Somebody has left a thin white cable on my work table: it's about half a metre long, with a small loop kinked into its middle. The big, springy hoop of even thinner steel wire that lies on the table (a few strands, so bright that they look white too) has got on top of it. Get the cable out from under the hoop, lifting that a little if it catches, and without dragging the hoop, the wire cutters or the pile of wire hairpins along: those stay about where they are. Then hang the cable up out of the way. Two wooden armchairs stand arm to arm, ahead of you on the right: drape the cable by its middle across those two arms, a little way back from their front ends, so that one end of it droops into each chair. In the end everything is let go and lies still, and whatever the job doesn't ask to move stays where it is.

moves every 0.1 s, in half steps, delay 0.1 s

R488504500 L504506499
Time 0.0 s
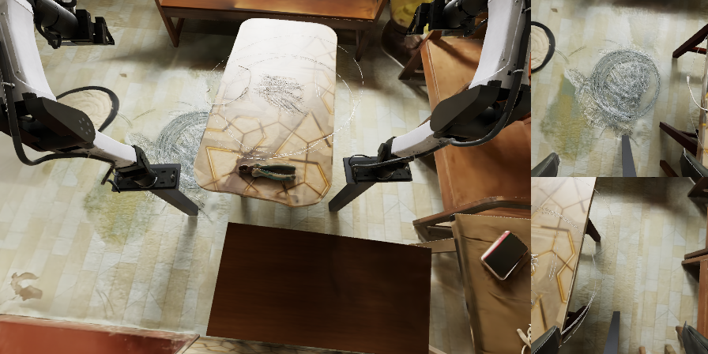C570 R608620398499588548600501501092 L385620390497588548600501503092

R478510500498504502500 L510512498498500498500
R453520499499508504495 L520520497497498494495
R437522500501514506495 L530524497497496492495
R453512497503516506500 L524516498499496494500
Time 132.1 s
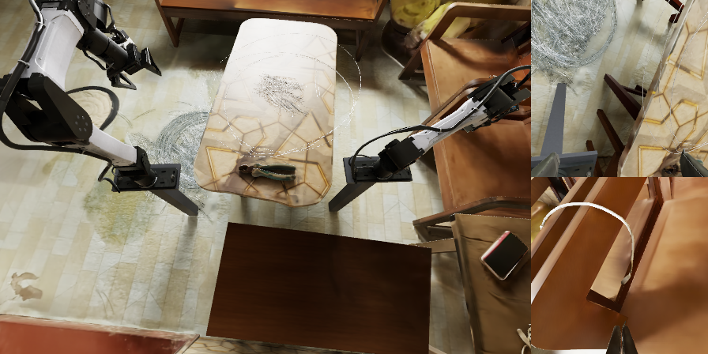C570 R736722408571549551530544415000 L409648383531594513591466526092

R550534522
R546530519
R539528514
R534524511
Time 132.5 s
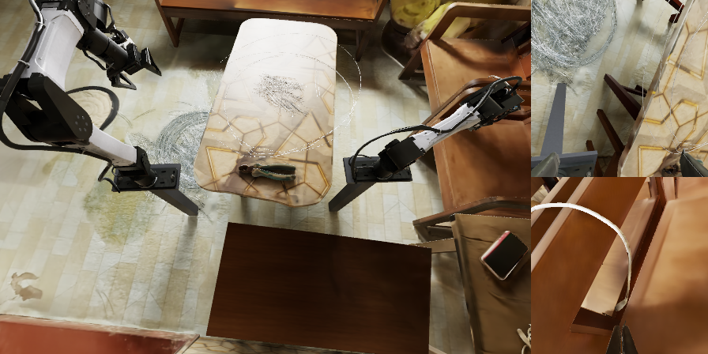C570 R745728413571549551530544415000 L409648383531594513591466526092

R528524508
R526522508
R517516503
R512512502
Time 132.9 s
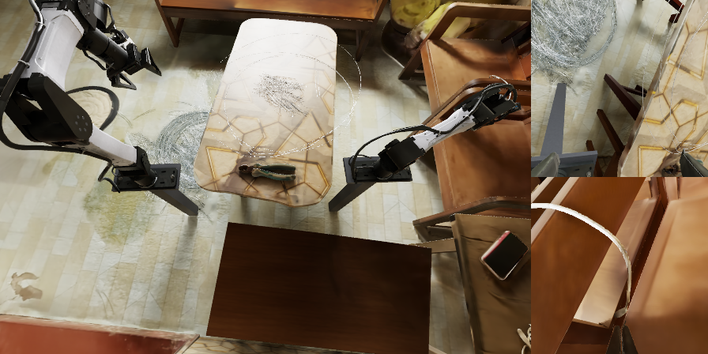C570 R749731415571549551530544415000 L409648383531594513591466526092

R511510502
R511512502
R508514501
R506514501
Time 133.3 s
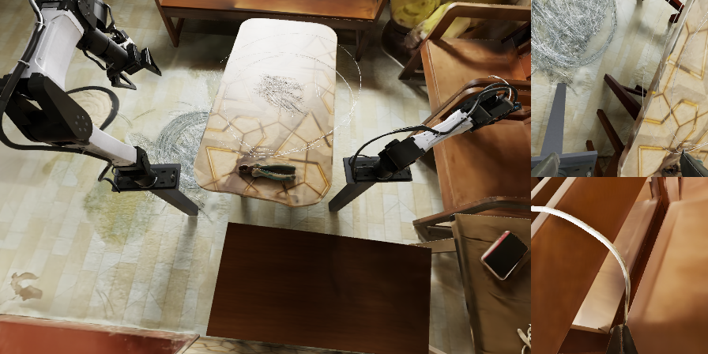C570 R751732416571548551530544416000 L409648383531594513591466526092

R506514501
R508510501
R508510499
R506510499
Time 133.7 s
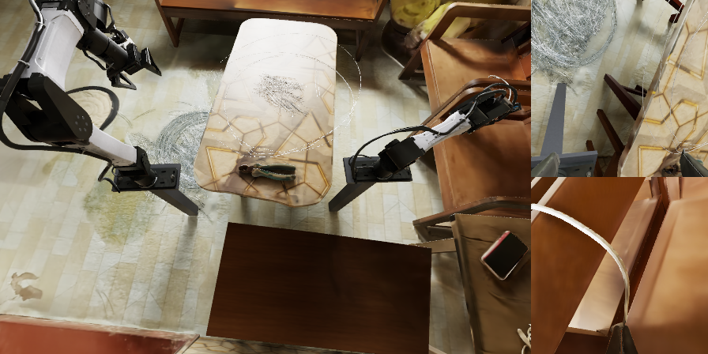C570 R752733416571548551530544416000 L409648383531594513591466526092

R506510499
R506512497
R506512497
R506512497
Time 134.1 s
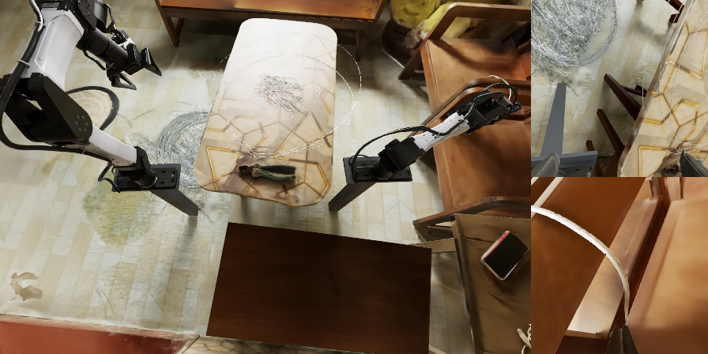C570 R753734417571548551530544416000 L409648383531594513591466526092

R506510497
R506508497
R503508495
R503508495
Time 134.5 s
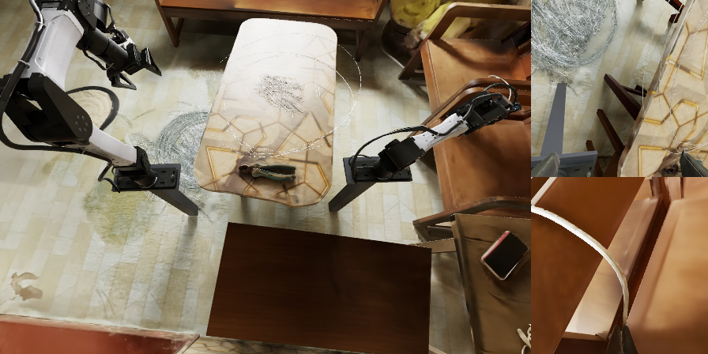C570 R753734417571548551530544416000 L409648383531594513591466526092

R501508496
R501508494
R501508494
R503504493
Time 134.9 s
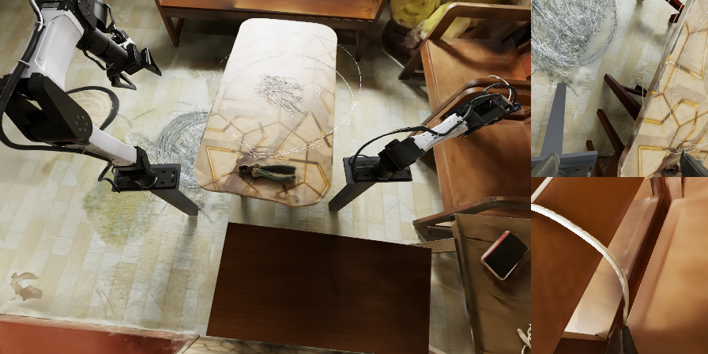C570 R753735417571548551531544416000 L409648383531594513591466526092

R503502495
R505500495
R503498495
hold
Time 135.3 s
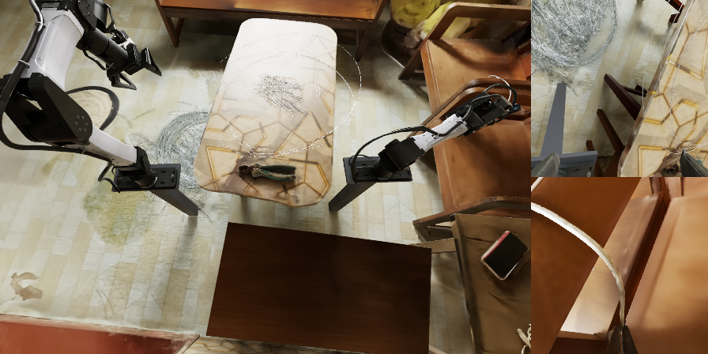C570 R753735417571549551530544416000 L409648383531594513591466526092

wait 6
R498500500
R496500501
hold
R496500499
R498494500
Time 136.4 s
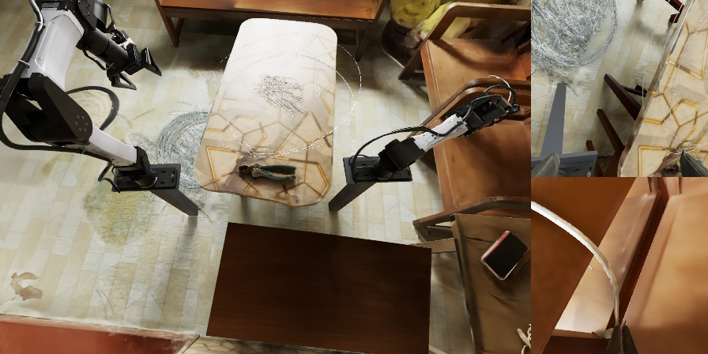C570 R753736416570550551530544415000 L409648383531594513591466526092

R500490502
R503484504
R505480503
R505482503
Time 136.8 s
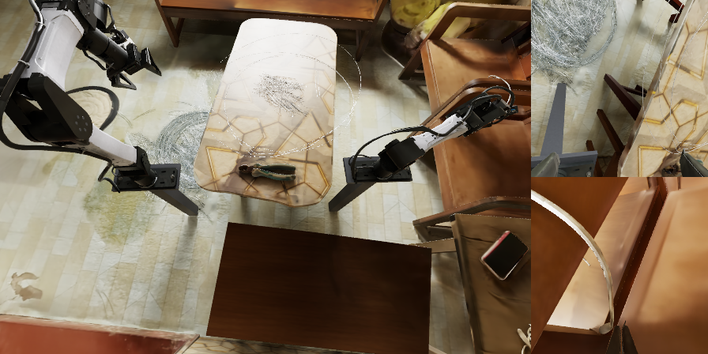C570 R752738416570550551530544415000 L409648383531594513591466526092

R505478503
R507476505
R505478505
R505482503
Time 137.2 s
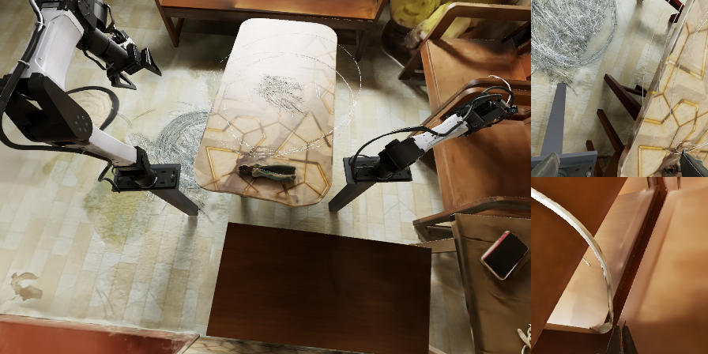C570 R752737416570550551530544415000 L409648383531594513591466526092

R500490502
hold
R496504499
R496504499
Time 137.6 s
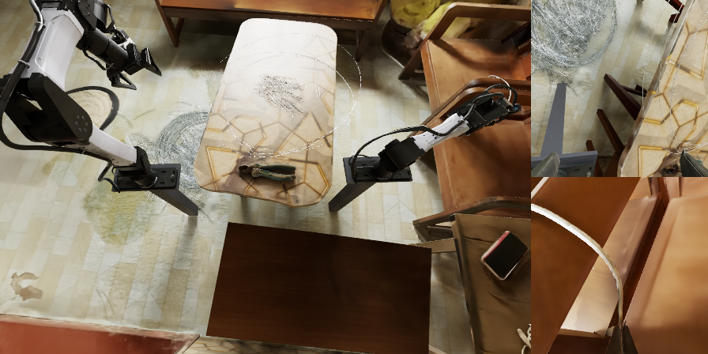C570 R753735416571549551530544416000 L409648383531594513591466526092

hold
hold
R500494502
R500494502
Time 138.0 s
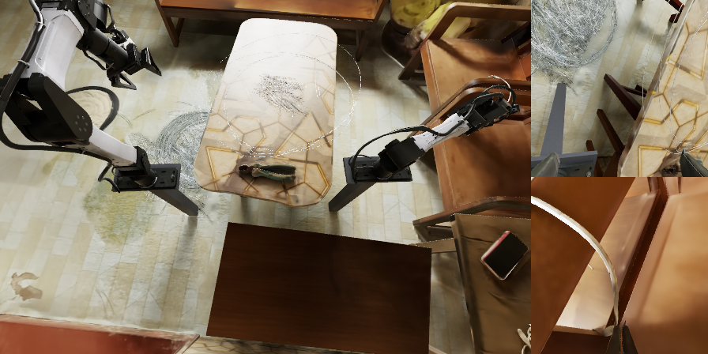C570 R752736416570549551530544416000 L409648383531594513591466526092

R498498500
hold
R496504499
hold
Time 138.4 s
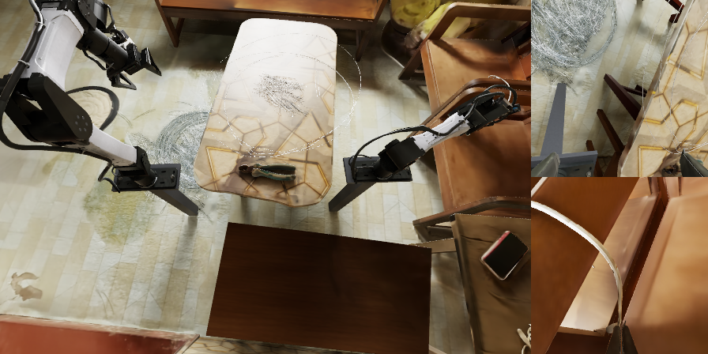C570 R752735416571549551530544416000 L409648383531594513591466526092

R498500500
hold
R500496500
hold
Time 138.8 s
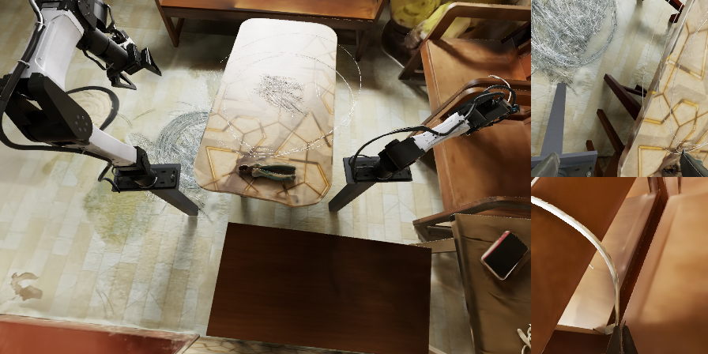C570 R752735416570549551530544416000 L409648383531594513591466526092

hold
R498500500
hold
R498498498
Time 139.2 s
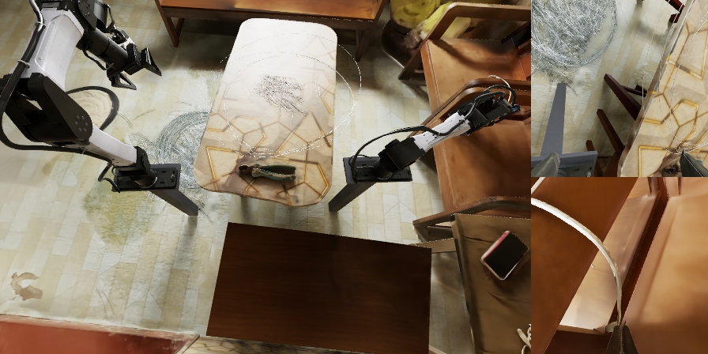C570 R752735416571549551530544416000 L409648383531594513591466526092

hold
hold
hold
hold
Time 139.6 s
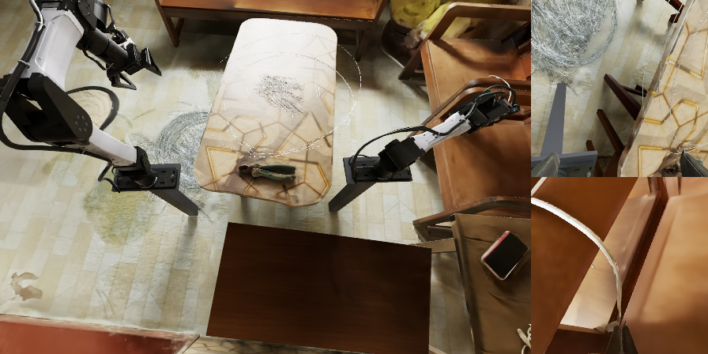C570 R751735415571549551530544416000 L409648383531594513591466526092

R498500500
hold
R498498500
hold
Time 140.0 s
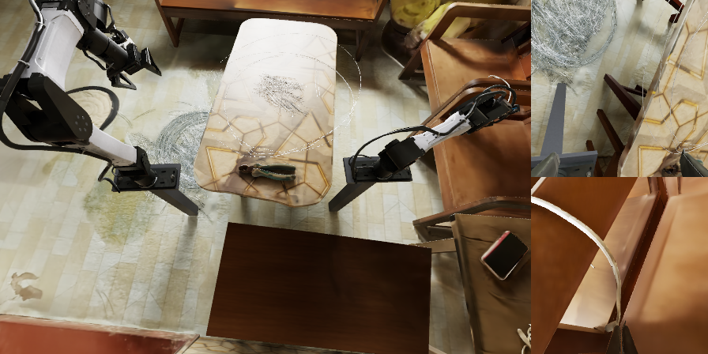C570 R751735415570549551530544416000 L409648383531594513591466526092

R498498498
hold
hold
hold
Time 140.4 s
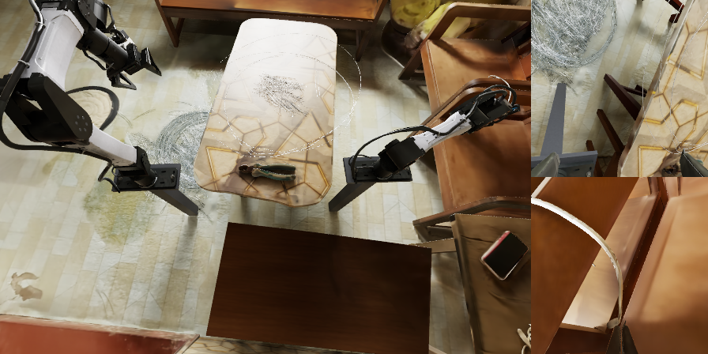C570 R751734415571549551530544416000 L409648383531594513591466526092

hold
R498500500
hold
R498498498
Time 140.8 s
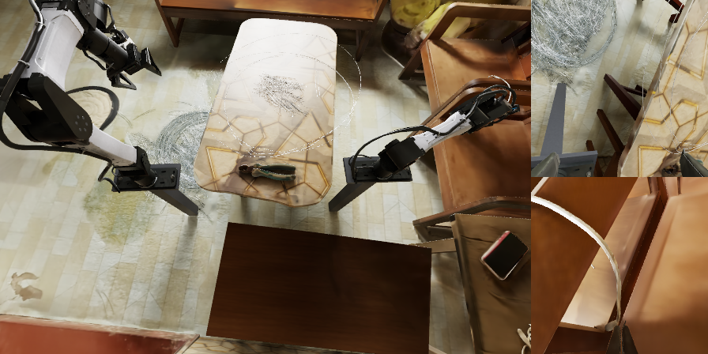C570 R751734415571549551530544416000 L409648383531594513591466526092

hold
hold
hold
hold
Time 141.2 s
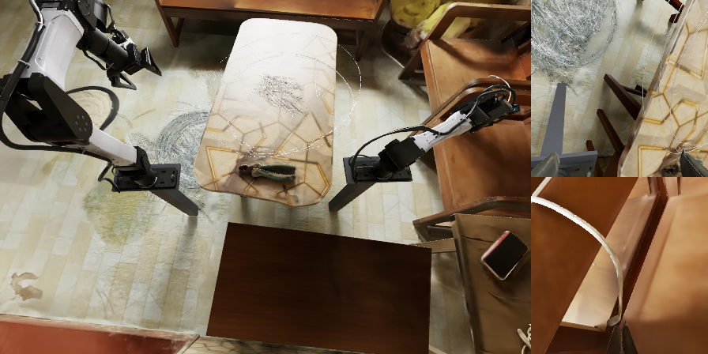C570 R751734415571549551530544416000 L409648383531594513591466526092

hold
hold
hold
hold
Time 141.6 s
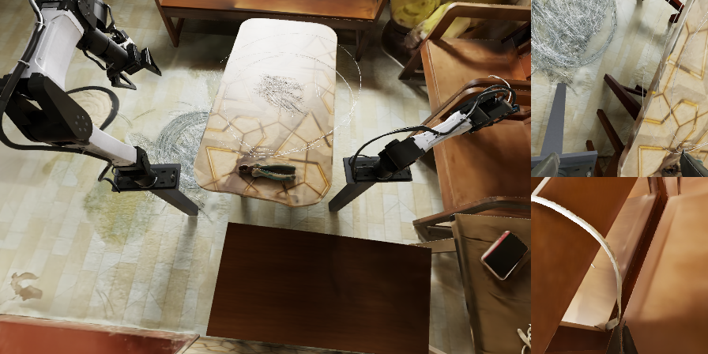C570 R751734415571549551530544416000 L409648383531594513591466526092

hold
hold
hold
hold
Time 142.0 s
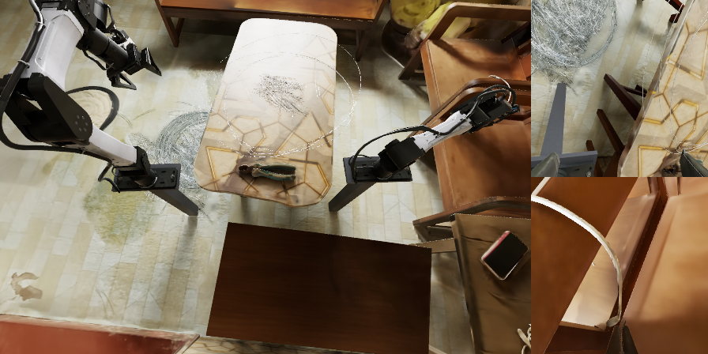C570 R751734415571549551530544416000 L409648383531594513591466526092

hold
hold
hold
hold
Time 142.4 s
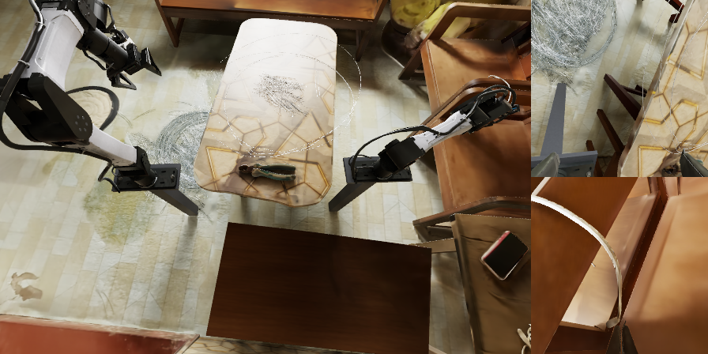C570 R751734415571549551530544416000 L409648383531594513591466526092

hold
hold
hold
hold
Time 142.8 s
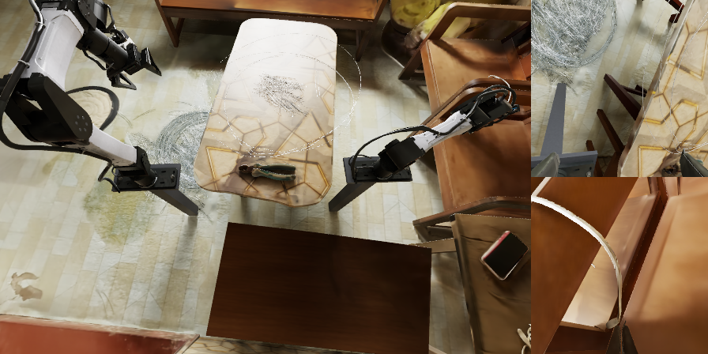C570 R751734415571549551530544416000 L409648383531594513591466526092

hold
hold
hold
hold
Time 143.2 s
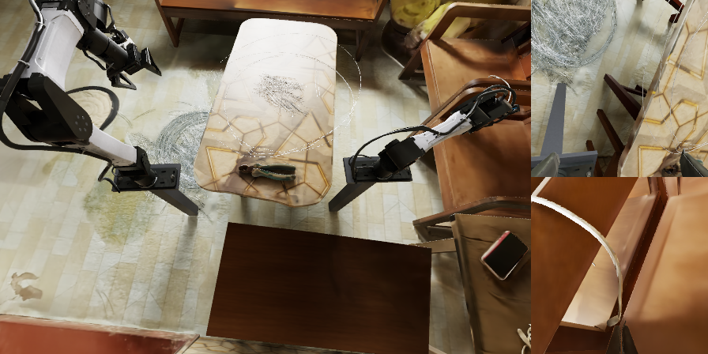C570 R751734415571549551530544416000 L409648383531594513591466526092

hold
hold
hold
hold
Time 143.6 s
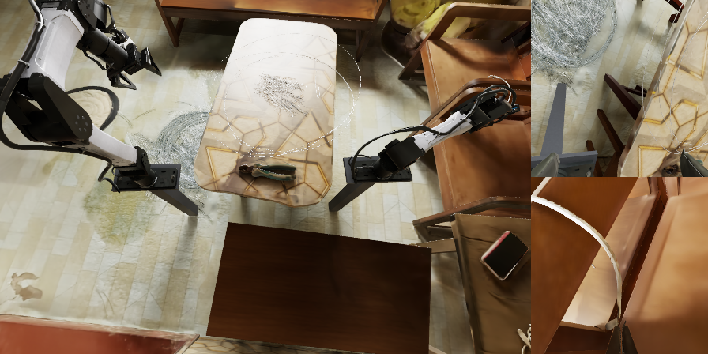C570 R751734415571549551530544416000 L409648383531594513591466526092

hold
hold
hold
hold
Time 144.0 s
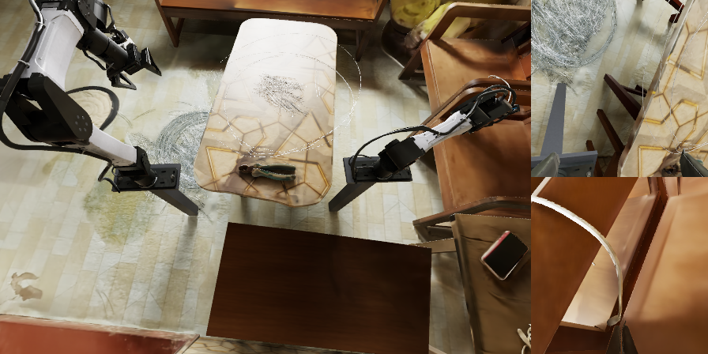C570 R751734415571549551530544416000 L409648383531594513591466526092

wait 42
R504502501
R507504503
R509504505
R511504506
R509512505
R504522501
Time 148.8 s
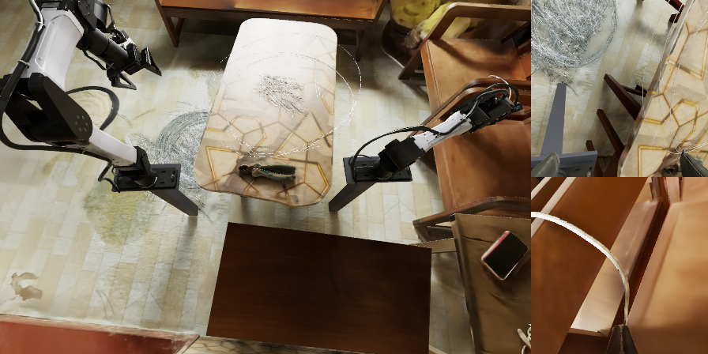C570 R752731416571547552531545416000 L409648383531594513591466526092

R500532498
R497540496
R495546497
R493550497497500505500
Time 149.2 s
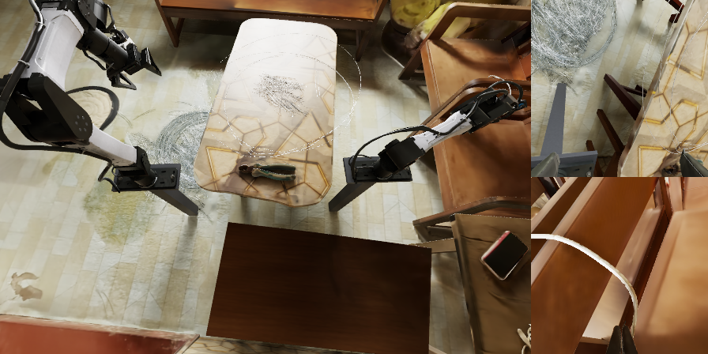C570 R754728417572546552532545416000 L409648383531594513591466526092

R489556496497500507500
R487562492495500509500
R489558492495500509500
R489556494495500507500
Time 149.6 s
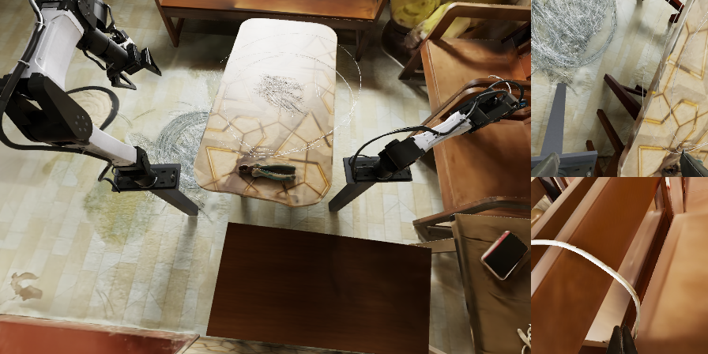C570 R755728417572545552532545417000 L409648383531594513591466526092

R487550494497500507500
R491534495
R498512498
R502496502
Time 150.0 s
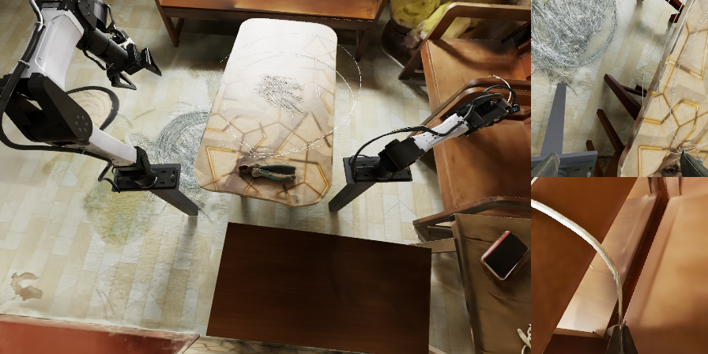C570 R753736416571549551530544416000 L409648383531594513591466526092

R504492501
R502496502
R502496502
hold
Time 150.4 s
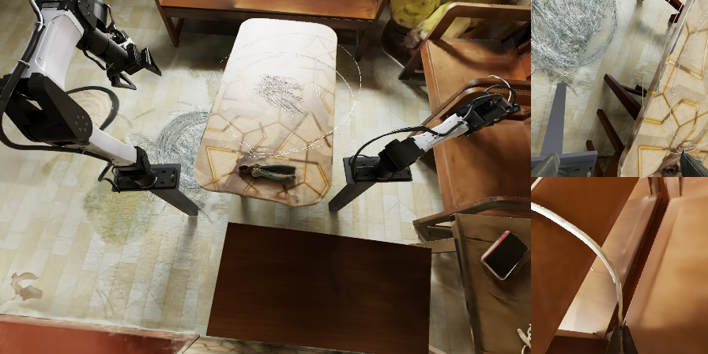C570 R753735416571548551531544416000 L409648383531594513591466526092

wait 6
R498500500
hold
R498500498
hold
hold
hold
R496500499
R496500499
R498498498
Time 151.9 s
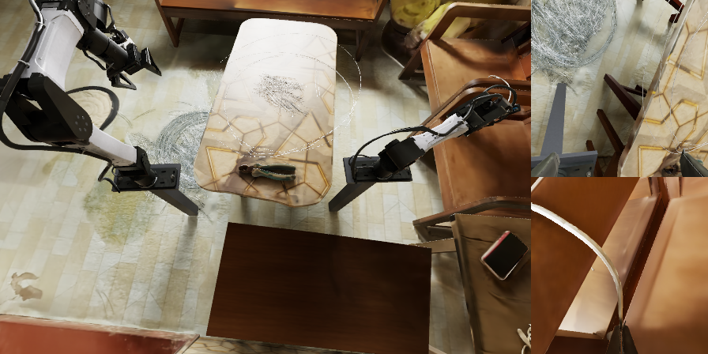C570 R753736416571549551530544416000 L409648383531594513591466526092

R500490500
R502486502
R502486502
R505480503
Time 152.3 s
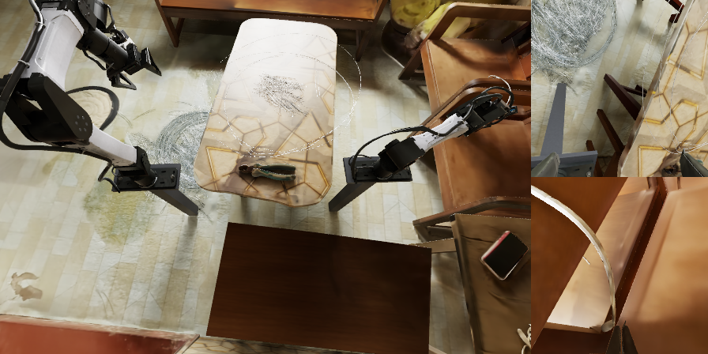C570 R752738416570550551530544415000 L409648383531594513591466526092

R504478501
R504476501
R502474502
R500474500
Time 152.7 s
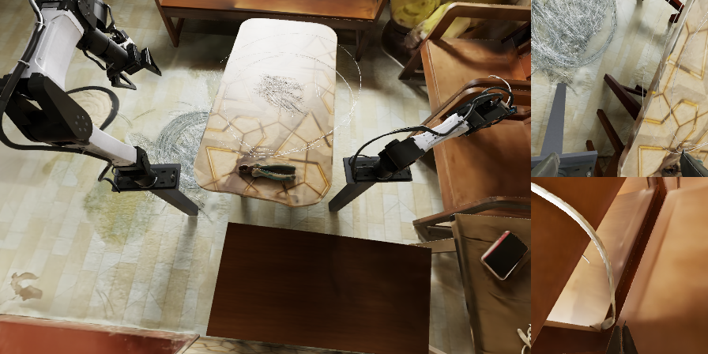C570 R751737415570550551530544415000 L409648383531594513591466526092

R491478497
R487478494
R487476492
R489476492
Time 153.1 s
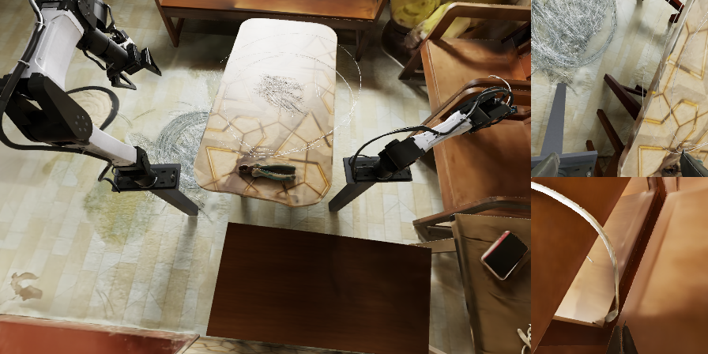C570 R749736414570549551530544416000 L409648383531594513591466526092

R484470486500500498514
R477468481500500498506
R467460473500500498506
R460456468
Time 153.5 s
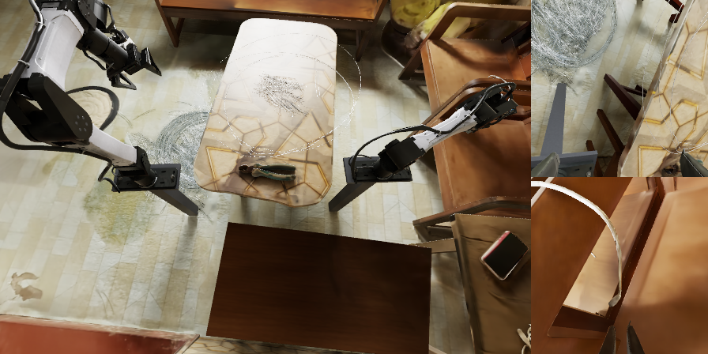C570 R744732412570550551530544416006 L409648383531594513591466526092

R456454467500500498522
R454454467500500498518
R450456467500500500530
R449456470500500500522
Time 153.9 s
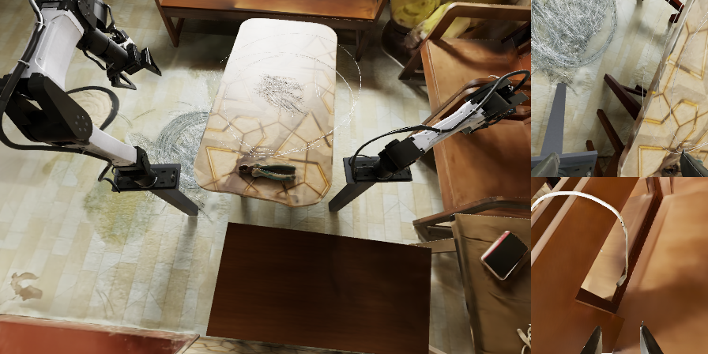C570 R735725407571549551530544416033 L409648383531594513591466526092

R453460473500500500532
R460466480500500498522
R467472485500500498510
R478484489
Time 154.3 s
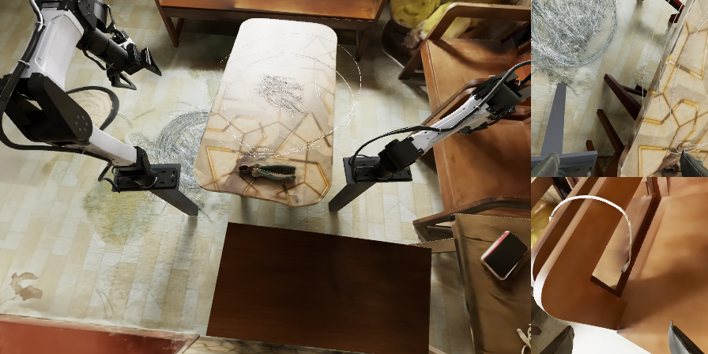C570 R727719403571549551531544416070 L409648383531594513591466526092

R483486493500500500515
R485486494500500500515
R485484494500500500507
R489482496
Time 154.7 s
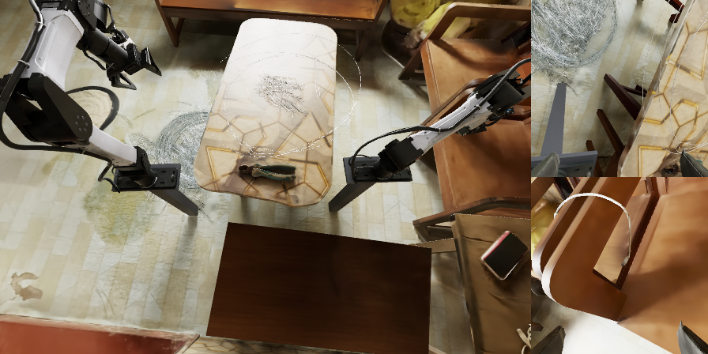C570 R724717401570550551530544416085 L409648383531594513591466526092

R489484496
R489486496502500498506
R487486494502500498506
R491490497
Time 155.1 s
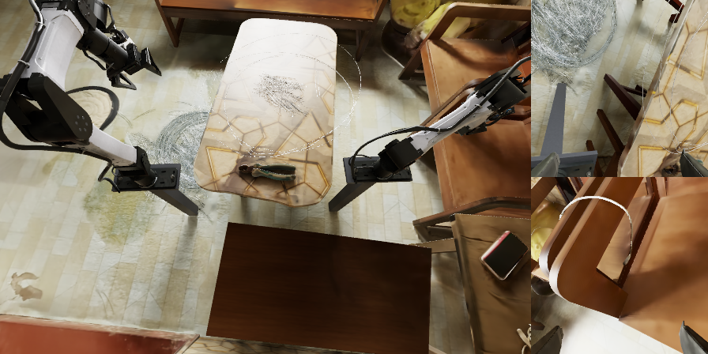C570 R722715400571549551531544416089 L409648383531594513591466526092

R496492499
R500494500
R500496502
R500496502
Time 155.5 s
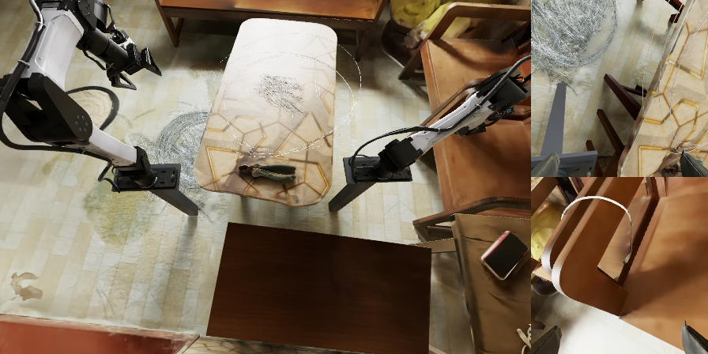C570 R721715399571549551531544416090 L409648383531594513591466526092

R500496502
R500496502
hold
hold
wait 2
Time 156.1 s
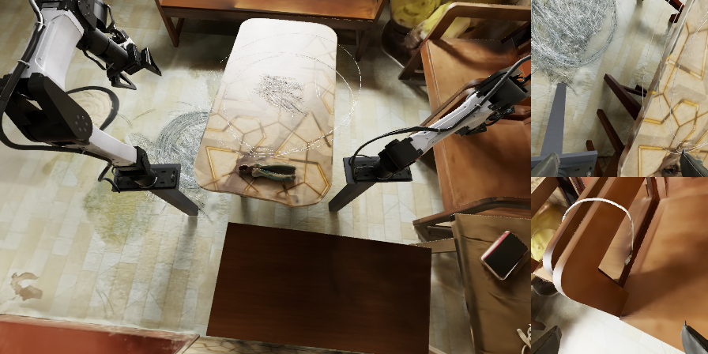C570 R721714399571548552531544416090 L409648383531594513591466526092

hold
hold
hold
hold
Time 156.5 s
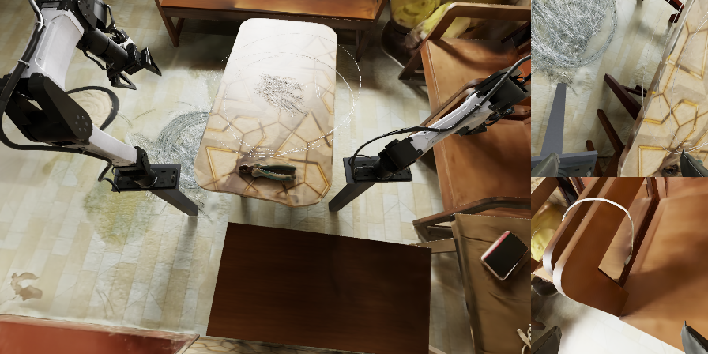C570 R721714399571548551531544416090 L409648383531594513591466526092

hold
hold
hold
hold
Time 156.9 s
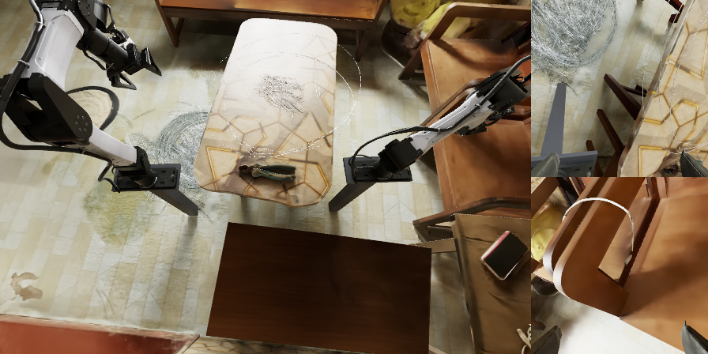C570 R721714400571548552531544416090 L409648383531594513591466526092

hold
hold
hold
hold
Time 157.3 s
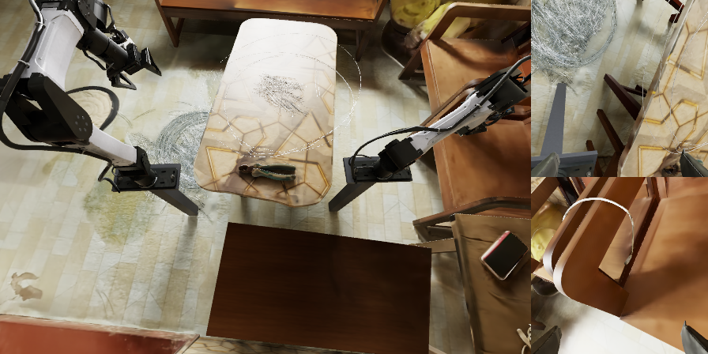C570 R721714400571548552531544416090 L409648383531594513591466526092

done
